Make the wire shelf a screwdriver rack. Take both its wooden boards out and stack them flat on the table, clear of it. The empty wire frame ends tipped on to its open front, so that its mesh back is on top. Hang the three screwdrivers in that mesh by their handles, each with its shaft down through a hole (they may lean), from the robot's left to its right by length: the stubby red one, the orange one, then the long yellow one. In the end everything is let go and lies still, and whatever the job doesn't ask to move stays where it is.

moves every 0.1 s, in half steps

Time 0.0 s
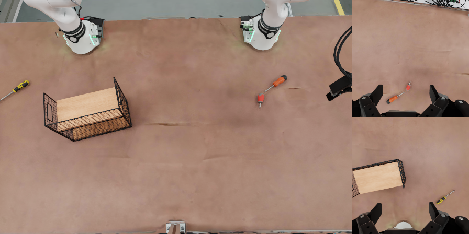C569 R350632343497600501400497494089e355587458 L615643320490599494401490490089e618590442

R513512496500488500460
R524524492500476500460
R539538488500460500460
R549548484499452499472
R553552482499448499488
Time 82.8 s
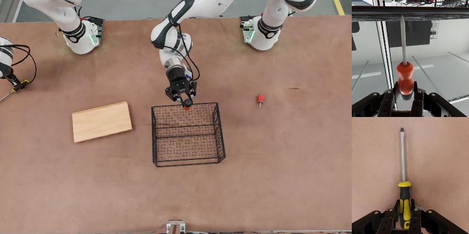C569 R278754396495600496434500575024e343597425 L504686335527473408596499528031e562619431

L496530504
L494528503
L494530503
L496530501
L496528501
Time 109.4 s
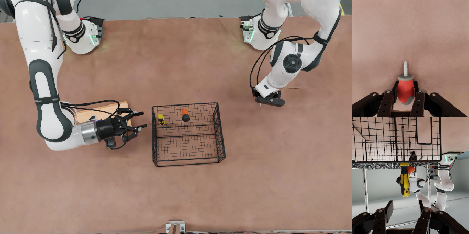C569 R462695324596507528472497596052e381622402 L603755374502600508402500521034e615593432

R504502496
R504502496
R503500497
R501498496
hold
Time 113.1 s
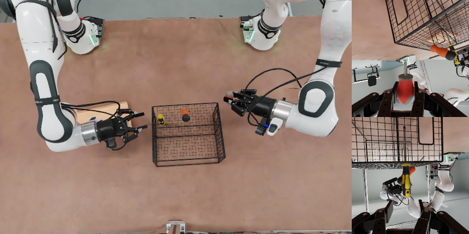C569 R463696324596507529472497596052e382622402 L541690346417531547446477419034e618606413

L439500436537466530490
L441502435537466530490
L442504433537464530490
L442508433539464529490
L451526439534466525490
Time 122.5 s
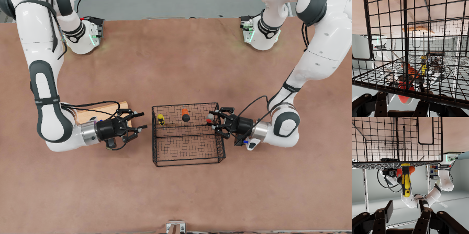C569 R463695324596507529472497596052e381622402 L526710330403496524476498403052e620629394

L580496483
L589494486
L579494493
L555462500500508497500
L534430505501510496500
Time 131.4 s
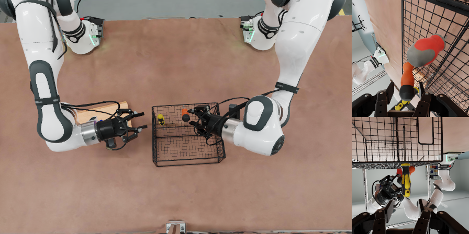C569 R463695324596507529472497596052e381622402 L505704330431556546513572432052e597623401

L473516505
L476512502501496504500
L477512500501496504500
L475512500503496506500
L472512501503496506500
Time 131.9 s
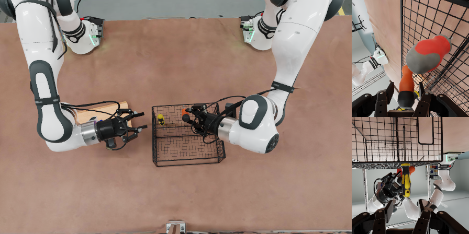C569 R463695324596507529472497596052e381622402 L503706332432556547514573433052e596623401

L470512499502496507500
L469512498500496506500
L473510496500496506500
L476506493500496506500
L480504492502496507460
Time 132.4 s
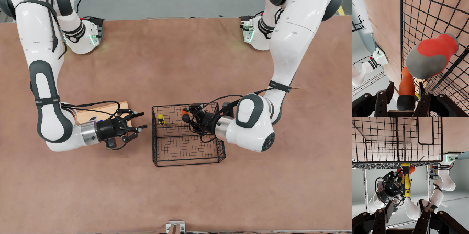C569 R463695324596507529472497596052e381622402 L501708334432556547514573433051e596623401

L483502489502496507460
L483502489502496507460
L483502489502496507466
L486504492500498506468
L489502492499498504468
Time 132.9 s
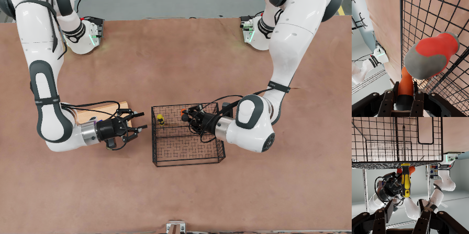C569 R463695324596507529472497596052e381622402 L500708333430555546514574434032e595624401

L490502493497500503468
L491502495
L491502495
L494502494
L497502494
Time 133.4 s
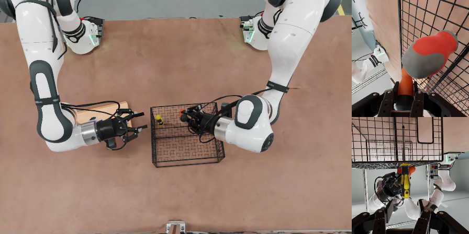C569 R463695324596507529472497596052e381622402 L499708333429554546513573433032e595624401

L499502496
L501502496
L501504496
L503504497
L503504497
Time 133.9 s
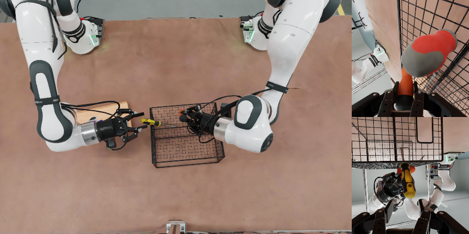C569 R463695324596507529472497596052e381622402 L499708333429554545513573433032e595624401

L503504497
L503504497
L504504499
R483496495 L507492493496500499490
R464490491 L511478488493500499490
R449484487 L512462481484500499490
R439478486 L512446479479500496490
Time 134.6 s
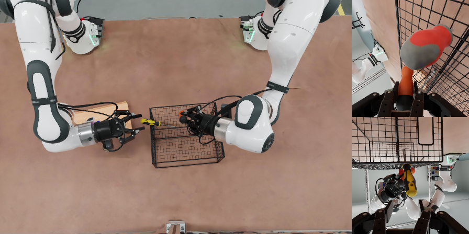C569 R459695322596508527473498596052e381622402 L499706330429555543512571430032e595624401

R432474490 L514432480472500495490
R429472490503494497500 L515424484467500494490
R448478497503494497500 L520422494466500492490
R469484501503494497500 L523430505470502491490
R486490503504494499500 L527446518476502491490
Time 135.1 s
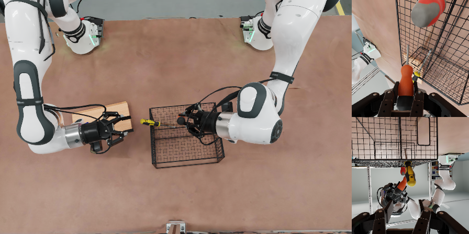C569 R450692319596508526474498597052e377621401 L496693324427561531513557419032e595617406

R495492509504494499500 L530458523474504489490
R496494507504494499500 L532468528473504488490
R496494507504494499500 L533474529473504488490
R496494504503494500500 L535482533480502489490
R494496500 L536484535477502489490
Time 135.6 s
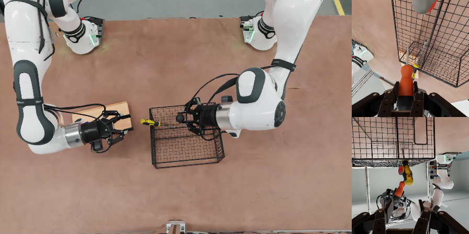C569 R450692320596508528472497596052e377621401 L496687323428566520514543411032e595610413

R494498497 L536486535473502488490
R496500496 L533484535467504488490
R500502497 L532486539460504487490
R501504499 L533488540454504487490
R503506500 L533496543452502487490
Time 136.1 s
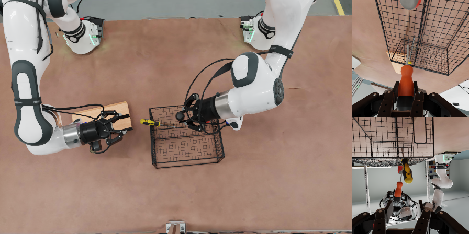C569 R449691320595507529471497596052e376621401 L496685322430571503516520403032e595604420

R501506499 L535500547452502487490
R501506499 L532500548469504489490
R500504497 L531498546483504492490
L529494539493504496490
L526492531
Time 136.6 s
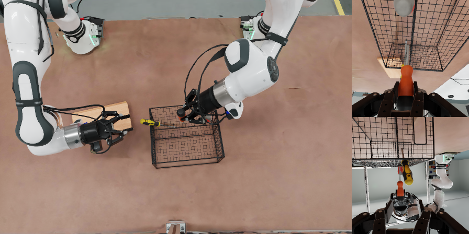C569 R450692320595507529471497596052e377622400 L497687324433574490517502401032e596599428

L523490528
L520490528
L517488525
L515492520
L509496514
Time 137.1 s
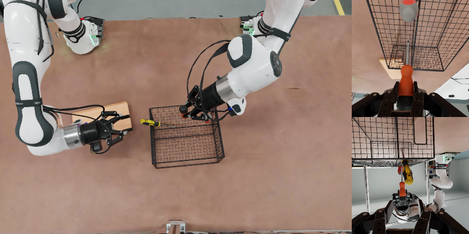C569 R449692320595507529471497596052e376622400 L500685327434574490516501401032e598597430

L504500507
hold
L496504496
L494502494
L494502494
L494502494
L494502494
L494502494
L494502494
L494502494
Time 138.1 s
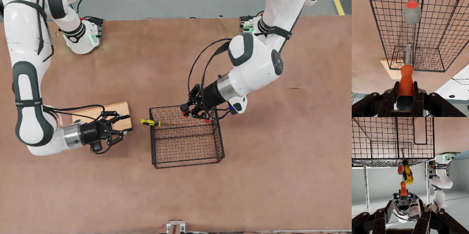C569 R449692320595507529471497596052e376622400 L500685328434574490516501401032e599596431

L496500496
L496500496
hold
hold
hold
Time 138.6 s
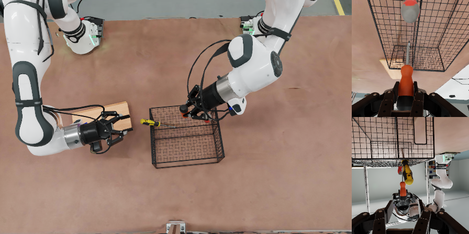C569 R449692320595507529471497596052e376622400 L500686328433574491515501401032e598597430

hold
hold
L503500503500500506490
L503500503497500511490
L506502503497502517490
L511506505496502518490
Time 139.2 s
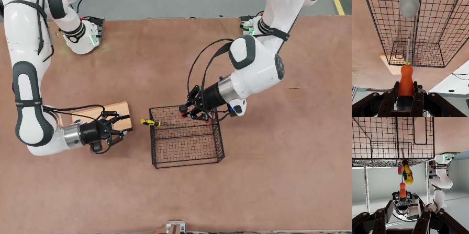C569 R449692320595507529471497596052e376622400 L499684327428569490515502401032e599597430

L513508507497502511490
L513508510
L509506511
L506504511
L506510511
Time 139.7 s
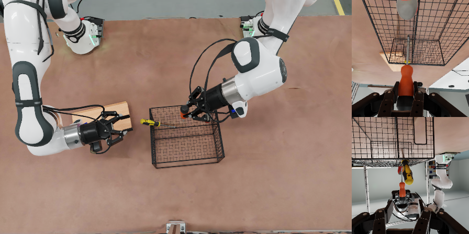C569 R449692320595507529471497596052e376622400 L500685327425566490514502401032e599597430

L507516510
L509518508
L507520507
L507522504
L506522503
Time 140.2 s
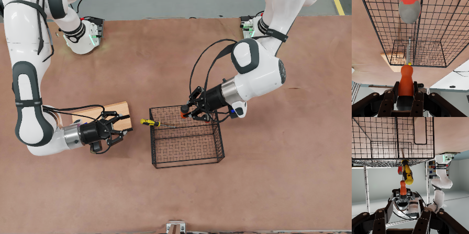C569 R449692320595507529471497596052e376622400 L500687328425565491513502401032e599597429

L506524500
L506524500
L506522500
L506524500
L506524497
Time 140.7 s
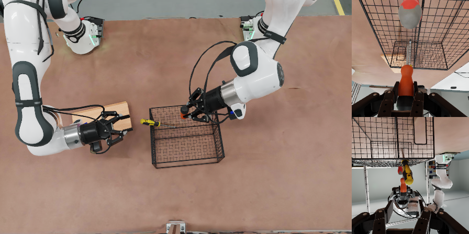C569 R449692320595507529471497596052e376622400 L500690328425565492513503401032e599598428

L506522497
L507524498
L506526500
L506524500
L506524500
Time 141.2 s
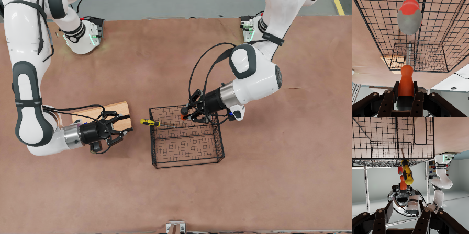C569 R449692320595507529471497596052e376622400 L500693328425565492513503401032e598599427

L507524498
L507522498
L507524498
L507526498
L507524498
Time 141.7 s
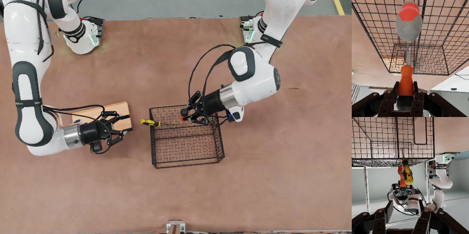C569 R449692320595507529471497596052e376622400 L500696328425565492513503401032e598600426

L506524500
L506524500
L506522500
L507524498
L508526500
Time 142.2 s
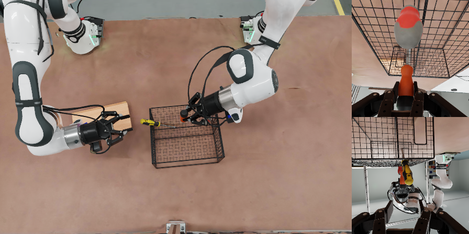C569 R449692320595507529471497596052e376622400 L499699328425565492513503401032e597601424

L508524500
L508524500
L507524498
L506522500
L506524500
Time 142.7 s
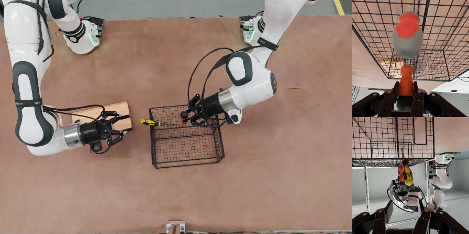C569 R449692320595507529471497596052e376622400 L500702328425565492513503401032e597601423

L506526500
L507524498
L508518500
L507512498
L507508498
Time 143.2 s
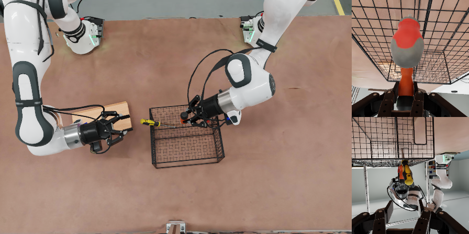C569 R449692320595507529471497596052e377622400 L500705328425565492513503401032e597602422

L507506498
L506506500
L506506500
L506506503
L503502503
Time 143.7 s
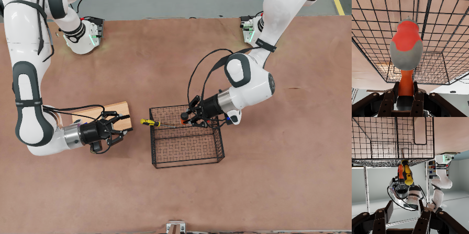C569 R449692320595507529471497596052e377622400 L500705328425566490514501401032e597602422

L503502503
L503502503
L503502503
L503502503
L503500503
L503502503
L503502503
L503502503
L503500503
L503502503
L503502503
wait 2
L501502501500500500521
L501502501500500500520
L501502501500500500521
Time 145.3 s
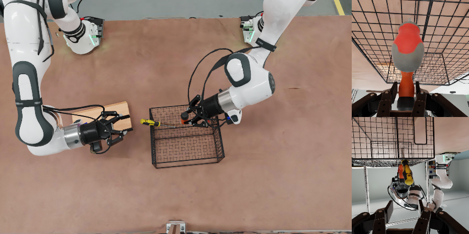C569 R449692320595507529471497596052e377622400 L501706328426566490514501401045e597602423

L500498500500500500513
L496490496
L493486493
L493486493
L493490493
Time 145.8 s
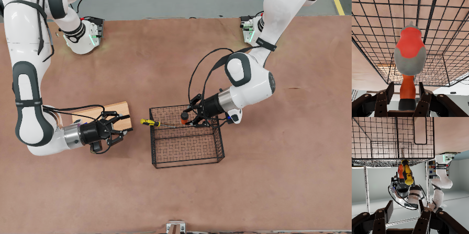C569 R449692320595507529471497596052e377622400 L501706329426566490514501401052e597602423

L494494494
L496498496
L496500499
L496502499
L496502499
L496502499
L516486501
L535470504
L555452509
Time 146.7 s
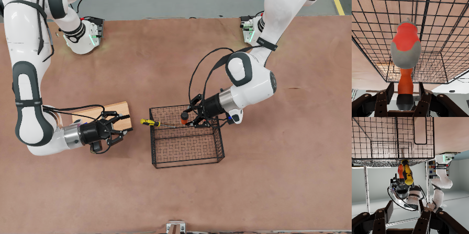C569 R449692320595507529471497596052e377622400 L502704327425566489515500401052e598601424

L572438514
L584428522
L590424528
L590422531504502496500
L587422531504502496500
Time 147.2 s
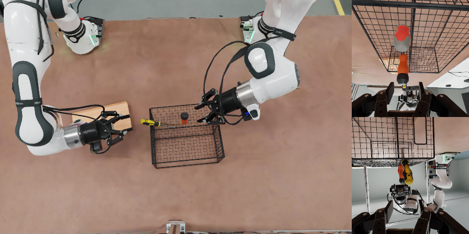C569 R449692320595507529471497596052e377622400 L513689326423563488515500401052e603595431

L566448530504502493500
L546476527504502493500
L527500526504502493500
L517512522506502494500
L517514519506502494500
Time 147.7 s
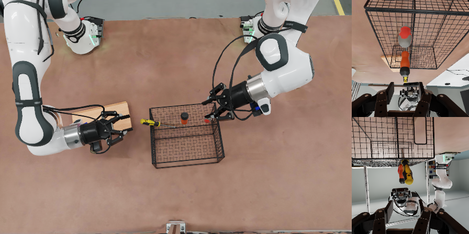C569 R449692320595507529471497596052e377622400 L518683328424563488515500401052e606593436

L514510517506502494500
L514506514503500494500
L511500508
L509496505
L504496504
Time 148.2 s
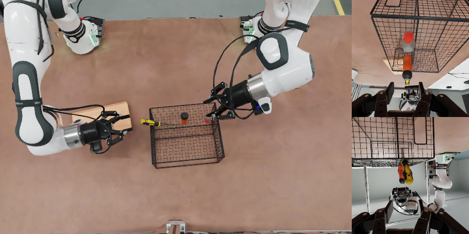C569 R449692320595507529471497596052e377622400 L520685330425566490514501401052e607592437

hold
hold
hold
hold
hold
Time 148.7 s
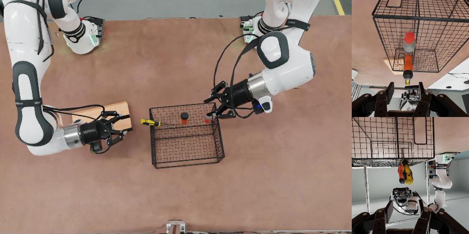C569 R449692320595507529471497596052e377622400 L521684330425566490515501401052e607592438

hold
hold
hold
hold
hold
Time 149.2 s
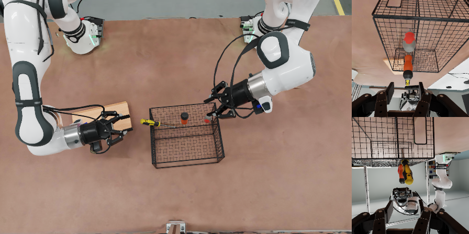C569 R449692320595507529471497596052e377622400 L521684330425566490515501401052e607592438

hold
hold
hold
hold
hold
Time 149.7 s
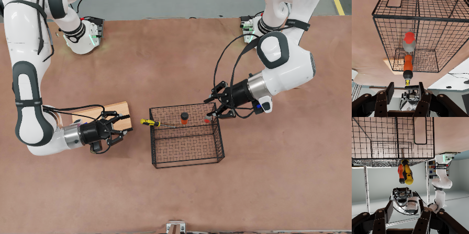C569 R449692320595507529471497596052e377622400 L521684330425566490515501401052e607592438

done
